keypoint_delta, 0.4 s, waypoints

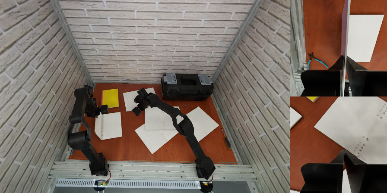R -31 837 564, -36 87 34, 66 -2 75, 0. L -326 747 421, 1 100 -4, 98 0 18, 2. Camera 890, 1 78 63, 100 -1 0

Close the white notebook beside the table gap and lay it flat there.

R504502505503499505503498505 L518503502479501497488499498
